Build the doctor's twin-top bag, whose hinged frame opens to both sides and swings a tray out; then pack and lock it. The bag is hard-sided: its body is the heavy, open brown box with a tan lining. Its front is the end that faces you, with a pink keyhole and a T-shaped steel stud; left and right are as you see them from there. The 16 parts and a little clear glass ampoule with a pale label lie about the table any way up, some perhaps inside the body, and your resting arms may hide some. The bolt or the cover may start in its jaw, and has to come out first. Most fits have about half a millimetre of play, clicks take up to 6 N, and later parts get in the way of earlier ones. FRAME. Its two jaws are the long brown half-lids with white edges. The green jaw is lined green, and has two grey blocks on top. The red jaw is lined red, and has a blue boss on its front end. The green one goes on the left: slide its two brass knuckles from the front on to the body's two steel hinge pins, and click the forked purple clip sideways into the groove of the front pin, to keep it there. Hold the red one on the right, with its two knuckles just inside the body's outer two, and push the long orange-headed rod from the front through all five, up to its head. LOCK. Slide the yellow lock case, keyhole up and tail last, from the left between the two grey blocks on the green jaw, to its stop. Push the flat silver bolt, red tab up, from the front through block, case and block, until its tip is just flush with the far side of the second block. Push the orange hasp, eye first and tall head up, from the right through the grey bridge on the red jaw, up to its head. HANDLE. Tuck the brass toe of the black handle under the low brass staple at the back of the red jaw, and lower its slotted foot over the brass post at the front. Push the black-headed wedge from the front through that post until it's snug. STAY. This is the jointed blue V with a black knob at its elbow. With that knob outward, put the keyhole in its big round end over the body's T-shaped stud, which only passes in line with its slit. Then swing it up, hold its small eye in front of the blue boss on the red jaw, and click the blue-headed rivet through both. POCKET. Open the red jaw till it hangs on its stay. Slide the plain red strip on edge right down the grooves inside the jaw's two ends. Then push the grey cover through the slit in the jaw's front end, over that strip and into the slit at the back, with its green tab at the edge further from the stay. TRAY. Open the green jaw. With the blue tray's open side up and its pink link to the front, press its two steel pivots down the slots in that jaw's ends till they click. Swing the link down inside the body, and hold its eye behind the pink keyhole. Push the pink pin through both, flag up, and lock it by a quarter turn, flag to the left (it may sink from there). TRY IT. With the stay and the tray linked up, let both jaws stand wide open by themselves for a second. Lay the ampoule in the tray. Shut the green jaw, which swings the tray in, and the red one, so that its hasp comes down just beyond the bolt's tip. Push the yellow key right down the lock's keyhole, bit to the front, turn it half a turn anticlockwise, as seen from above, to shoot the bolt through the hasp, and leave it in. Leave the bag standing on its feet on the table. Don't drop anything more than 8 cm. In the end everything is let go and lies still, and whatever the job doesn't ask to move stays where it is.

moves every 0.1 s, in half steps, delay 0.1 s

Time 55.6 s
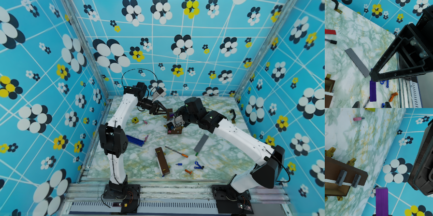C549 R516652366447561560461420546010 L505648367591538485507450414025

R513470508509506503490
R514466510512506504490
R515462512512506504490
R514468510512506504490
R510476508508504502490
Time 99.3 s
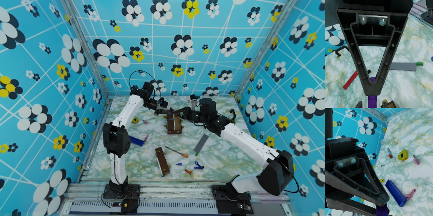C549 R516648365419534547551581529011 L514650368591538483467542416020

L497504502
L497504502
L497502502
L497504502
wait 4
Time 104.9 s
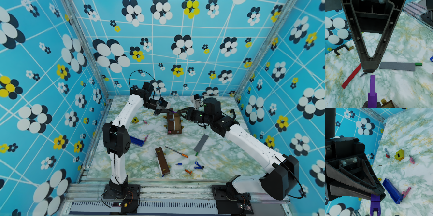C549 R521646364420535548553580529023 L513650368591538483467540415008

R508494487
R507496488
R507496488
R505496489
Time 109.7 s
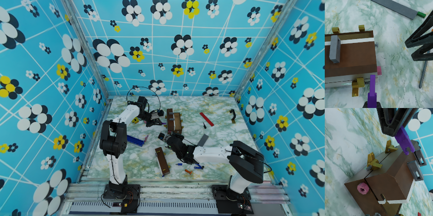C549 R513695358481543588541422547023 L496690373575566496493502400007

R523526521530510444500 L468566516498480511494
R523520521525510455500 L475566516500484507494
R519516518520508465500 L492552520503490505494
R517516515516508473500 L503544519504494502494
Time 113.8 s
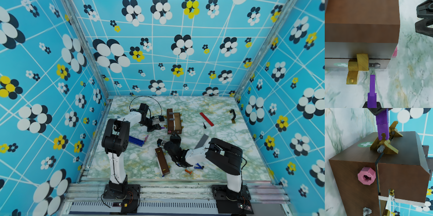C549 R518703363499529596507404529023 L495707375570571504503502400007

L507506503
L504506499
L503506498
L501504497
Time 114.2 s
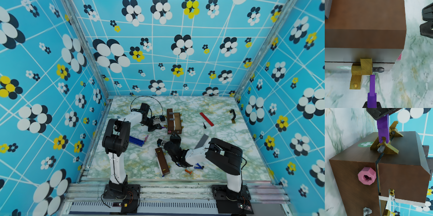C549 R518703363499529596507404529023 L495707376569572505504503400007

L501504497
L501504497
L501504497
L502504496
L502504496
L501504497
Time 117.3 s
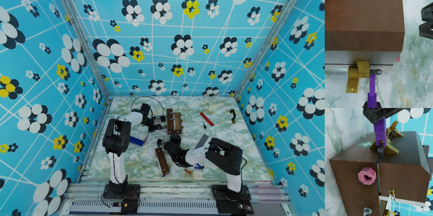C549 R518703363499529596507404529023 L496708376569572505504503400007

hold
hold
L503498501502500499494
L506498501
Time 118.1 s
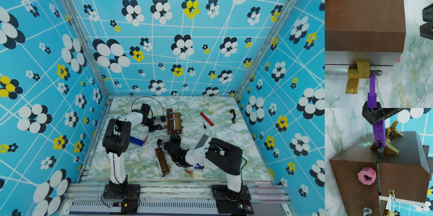C549 R518703363499529596507404529023 L496708376569572505504502400007

L508498502
L508498502
L508498502
L510498501
L508498502
L508498502
L508498502
L508496502
L508498502
L508498502
L508496502
L508498502
L508498502
L508498502
L507498503
L506496501
L499498503
L496498505
L496496505
L498498504
L498498504
L498496504
L498498504
L498498504
L498498504
L498498504
L498498504
L498498504
L497498502
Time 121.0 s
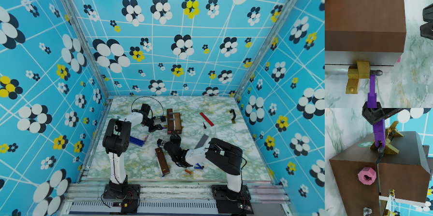C549 R518703363499529596507404529023 L496708376569572505504503400007

L497498502
L497498502
L497498502
L497498502
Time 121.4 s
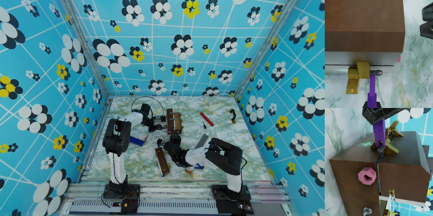C549 R518703363499529596507404529023 L496708376569572505504504400007

L497498502
hold
hold
hold
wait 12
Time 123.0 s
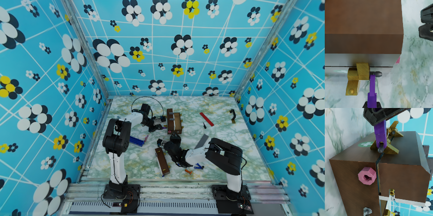C549 R518703363499529596507404529023 L497707376570571505503503400007

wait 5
L503500501
L508500497
L511500498
L513500498
L509500499
L509500499
L509500499
L509500499
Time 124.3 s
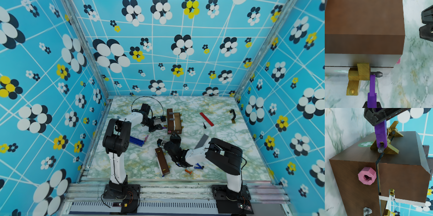C549 R518703363499529596507404529023 L497707376570571505504503400007

L509500499
L507500500
L506500501
L506500501
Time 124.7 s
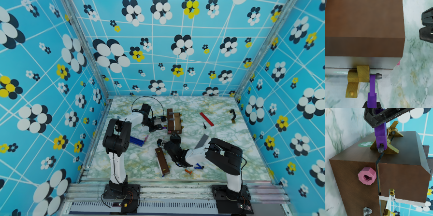C549 R518703363499529596507404529023 L497708376570571505504503400007

hold
hold
hold
hold
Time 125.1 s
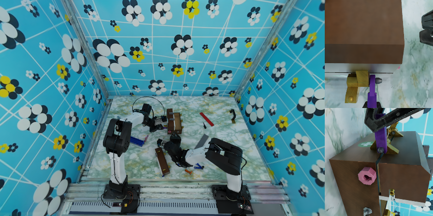C549 R518703363499529596507404529023 L498708376570572505504503400007

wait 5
L503498501
L507496500502500499494
L518490498503504493494
L528484496503506491494
L534480494504508488494
L541476493505510485494
L545472492506512484494
L551468490508514480494
L551470490507514481494
L551470490507514481494
L540472495506512484494
L531478499506508487494
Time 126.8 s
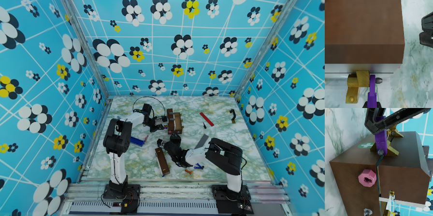C549 R518703363499529596507404529023 L499707376570572505504503400007

L522482500505506489494
L517484501503504491494
L513488501503502493494
L507492503504502495494
L502494503502500496494
L498498504502498499494
L496498505
L496498505
L498498504
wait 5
L499500503500500500514
L499500503500500500512
L498500501500500500509
hold
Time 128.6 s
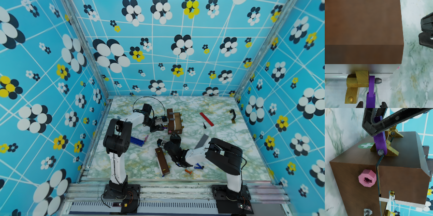C549 R518703363499529596507404529023 L499707376570571505504503400018

hold
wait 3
R497488499497498499500 L492492503
R496478501 L484486501
R492456503493498500500 L476468499
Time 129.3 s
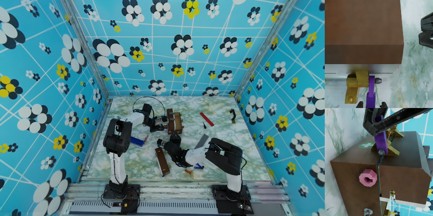C549 R518703363500530596505405529023 L499707376570571505504503400018

R484430505492496503500 L470450498
R472388509480494506500 L461428488493486507500
R468368509467492508500 L451410477485470514500
R475374498443494504500 L434416465477450520500
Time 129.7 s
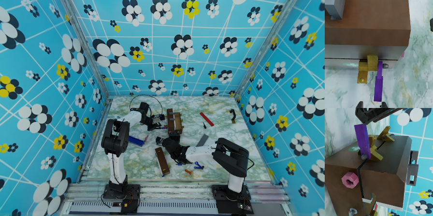C549 R514690365498536593505407536023 L493701377568573509510503401018

R487396480421494497500 L420436459470434524500
R514458452402500490500 L410462451464422526500
R538510427391506483500 L405484443460416526500
R559566404383518479500 L401490440462412525500
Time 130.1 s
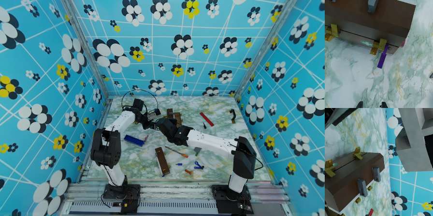C549 R507669367492556583511418556023 L483691373557579521537498407018

R573602385379526476500 L399488442467408522500
R587622366384536476508 L397486441473406520500
R590620360391544476508 L397486438476406518500
R586620362402550478505 L396488437480404518500
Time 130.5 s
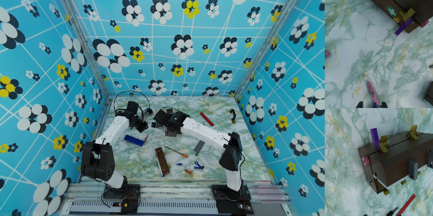C549 R514681357505589545514454588028 L470687366538587532572494431018

R575616370410554480500 L396490432484404515500
R561606388430548484500 L405494436487414513500
R548598406442542485500 L417496442490424511500
R530576430459530489500 L433498453492438510500
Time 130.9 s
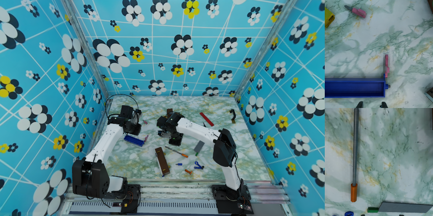C549 R524699342520598507532487594031 L456684358517590540595496468018

R518556450471522493500 L446502459493450507500
R510540467482516498500 L457504464494462506500
R510532475486512497500 L464504466494470506500
R508524480489508498500 L471504471494478506500
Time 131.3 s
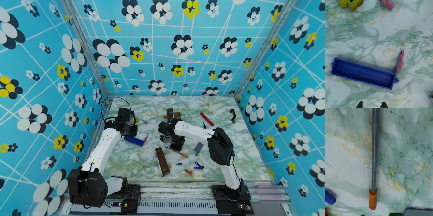C549 R526708336523597494541496591031 L450683354507590543599497490018

R508520483489506498500 L475502476494482506500
R510514482491506497500 L480504477494488506500
R511508483489504495500 L484506479494490506500
R512504482489504495500 L487504480496494505500
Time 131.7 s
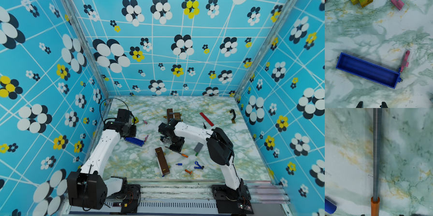C549 R526711336522597493542497591031 L448683353503590543600498497018

R512504482489504495500 L488504482496494505500
R512502482489504495500 L488504482496496505500
R512502482489504495500 L489504483496496505500
R512502482489504495500 L489504483496496505500
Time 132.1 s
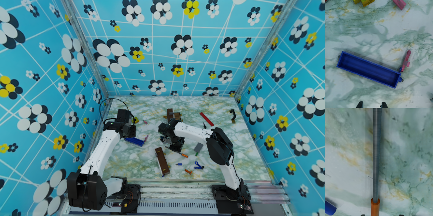C549 R526711336522597493542497591031 L448683353503590543600498498018

R512502482489504495500 L489502483496496505500
R514502481489504495500 L489502483496496505500
R512500482489504495500 L489502483496498505500
R513500484492502496500 L489502483496498505500
R513498487492502496500 L489502483496498505500
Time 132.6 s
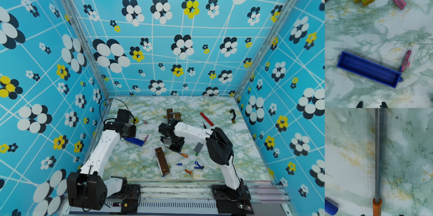C549 R526711335522597492543498590031 L448683353503590543600498498018

R513498487494502494500 L489502483496498505500
R511498488494502494500 L490502485496498505500
R511498488494500494500 L493504486495498503500
R511498488495500496500 L495504489
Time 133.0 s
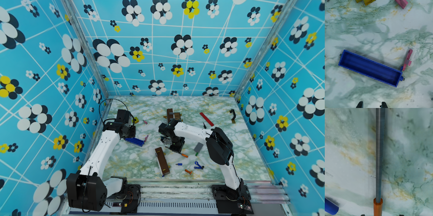C549 R526712335522597491543499590031 L447683352502590543600499499018

R510498489495500496500 L495504492
R510498489495500496500 L496504493
R510496489495500496500 L496504493
R510496489495500496500 L497504495
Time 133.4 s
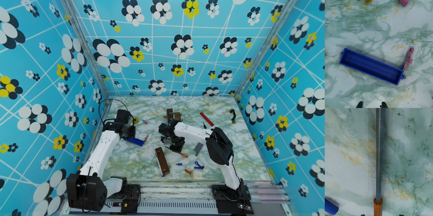C549 R526712335522597491543499590031 L447683352502591542600499499018

R510496489495500496500 L498502494
R508496490495500496500 L498504494
R510496489495500496500 L498504494
R508496490 L497504495
R507498493 L497504495
R507498493 L498504494
R514506488 L498502494
R522514486 L498502494
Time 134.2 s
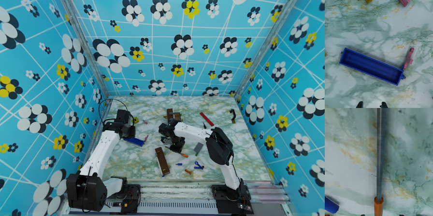C549 R527712335523597490543499590031 L447683352502591542600499499018

R525522484 L498502494
R519518490 L497502495
R509510496503500505500 L497502495
R504502499505500508500 L498502497
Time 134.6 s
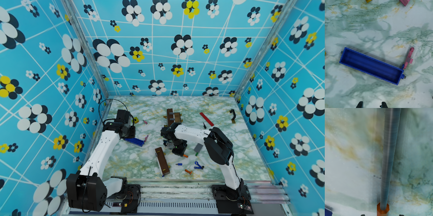C549 R532718331528595486544500590031 L447683351501591541600499499018

R499494503505500508500 L498502497
R498492504505500508500 L498502497
R496492505505500508500
R498498504505500508500
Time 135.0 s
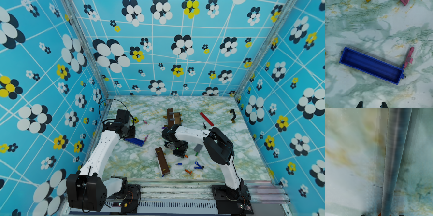C549 R533720331528595486544500590031 L447683351501591541600499499018

R498500504505500508500
R498500504504500507500
R498500504
R498500504
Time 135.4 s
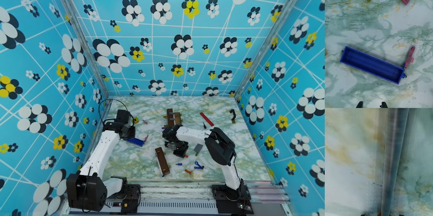C549 R533720331526596487544500590031 L447683351501591541600499499018

R498500504
R498500504
R498500504
R498500504
R498500504
R498498504502498503468
R498496504502498503468
R500496507504498502488
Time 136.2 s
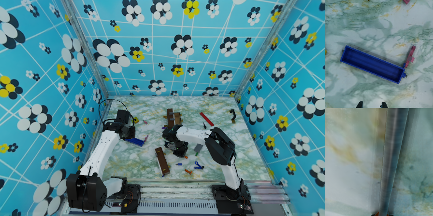C549 R533720330525596486545502589012 L447684351501591541600499499018

R500496507504498502489
R500496507504498502489
R500496507504498502489
R498496508
R498496508
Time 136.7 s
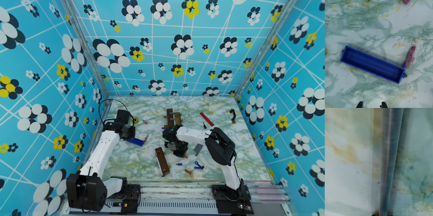C549 R533720330525596486545502589012 L447684351501591541600499499018

R498496508
R500496507
R500496507
R500496507
R499496506
R499496506
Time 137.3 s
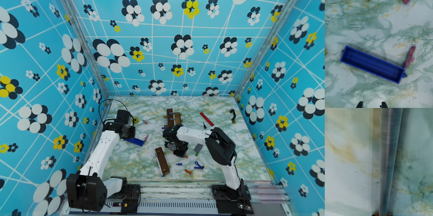C549 R533720330525596486544502590012 L447684351501591541600499499018

R499498506
R499496506
R499498506
R499496506
R499496506
R499498506
R499498506
R499496506
R499496506
R499496506
R499496506
R499498506
R499498506
R498498504
R498498504
R498486504 L503500501
R498474504 L504500499
R498452504
R497430502501502502490
R493388500500516507490
R493358497497530509490
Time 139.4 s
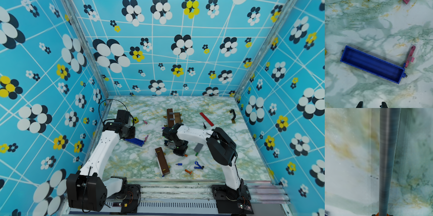C549 R532716332523597489544500590012 L447684351501591541600500499018

R491338494496550519490
R488334489494566528490
R486348483490578535490
R481360482486584540490
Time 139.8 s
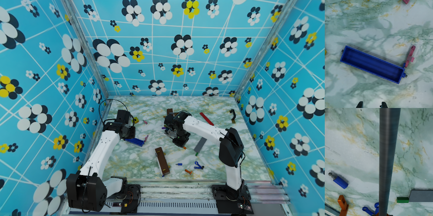C549 R528694337507599491563502578012 L447684351501591541600500499018

R474382486478586543490
R466396491472588545490
R460416497463588539490 L511494502501504502500
R458430501454588535490 L520488506503508505500
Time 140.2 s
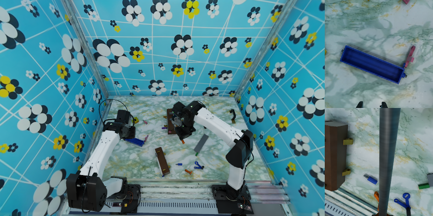C549 R525678340482598489587521545012 L447684351501591541600500499018

R457452504446586531490 L540480510505514508500
R458482509437584525490 L552474514507518510500
R460516512426580515490 L580464517512526514500
R459532515421576511490 L602462517515532519500
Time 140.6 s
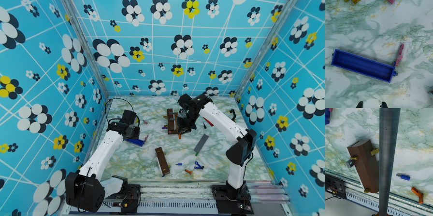C549 R522671344463591482593538500012 L455682351501590543599504489018

R462542515429566513490 L618466509516534521500
R464546511441560515490 L622470504520532520500
R468546506458544516490 L619474496524530518500
R467544505468534516490 L619476489526528514500
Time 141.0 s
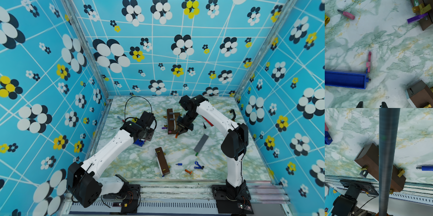C549 R520680348453583470585533458012 L476678349505587549593514466018

R468528506481522515490 L619478481528528510500
R472518504487514513490 L622478478530526506500
R475508502492508513490 L616484469531524504510
R480506499492504510490 L613488464529522500510
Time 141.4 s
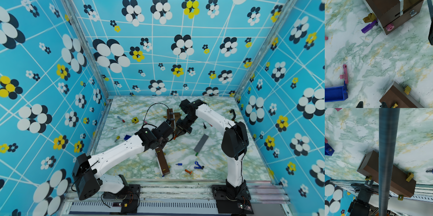C549 R518687349447579469579532447012 L496677342510582556582525448020

R485500495492502510490 L589496480525516498506
R487496494493502507490 L569506496522510497500
R487496492490502507490 L539514520515500497500
R487494492490502507490 L520522535511496498500
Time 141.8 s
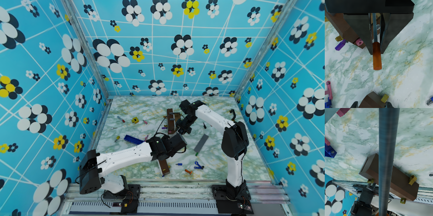C549 R518688350446579470578533446012 L510677336518576562575530441028

R488494489490502507490 L513516530507496500500
R488494489490502507490 L508510523504498499500
R488494489490502507490 L505504518
R489492490492502505490 L502504518
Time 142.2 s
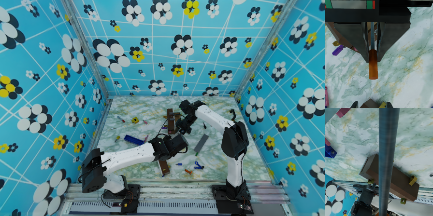C549 R518689350446579470578533446012 L512679337519574564576530442028

R489492490492500505490 L501506516
R490492492492500505490 L500506514
R490494492493500504490 L500506514
R490494492493500504490 L500506514
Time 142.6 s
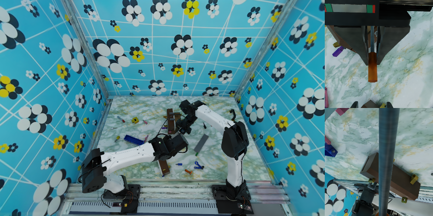C549 R517688349445578470577533446012 L512679338519574564576530443028

R490494492493500504490 L500506514
R491494494493500504490 L500506514
R493494493493500504490 L500506514
R493494493495500503490 L500506512
R493494493495500503490 L501502509
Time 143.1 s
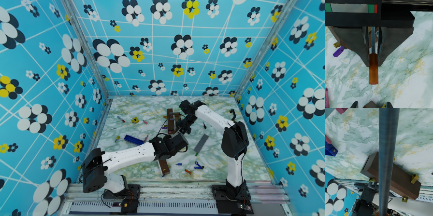C549 R517688349445578470577534446012 L512680339518574564576531443028

R493494493495500503490 L501498504
R493494493495500503490 L501498504
R493496493495500503490 L499498503
R493496493495500503490
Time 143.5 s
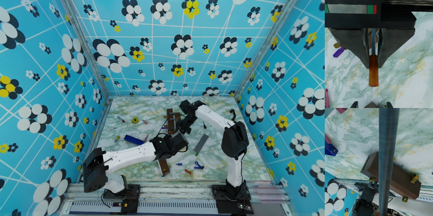C549 R517688349444577469577534445012 L512680339518574565576531443028

R494496494
R495498496
R497498495
R497498495
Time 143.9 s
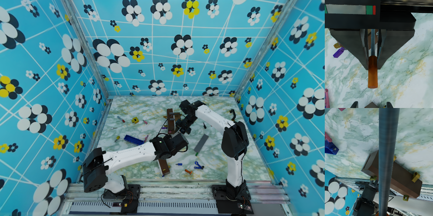C549 R517688349444577469576534445012 L512680339518574565576532443028

R497498495
R497498495
R498498497
R497498495
R494498494
R493498493
R493498493
R496498493
R496498493
R496498493
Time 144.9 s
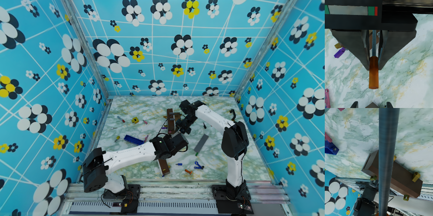C549 R517688349443576469576534444012 L512680339518574565576532443028

R496498493
R496498493
R495498496
R495498496
R498500497
R498500497
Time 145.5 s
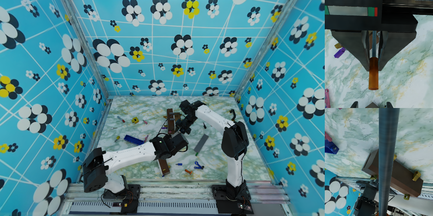C549 R516688348443576468576534444012 L512680339518574565576532443028

R498500497
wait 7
L502508506503500501500
L504514514
L505522518
L504526521503498501500
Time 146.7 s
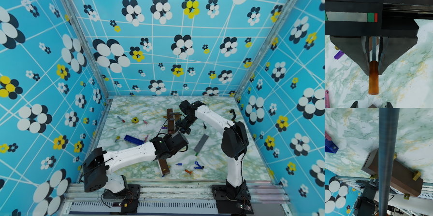C549 R516688348443576468576534444012 L512681340518573566576532444028

L507522517
L507518514
L508512512
L505512511
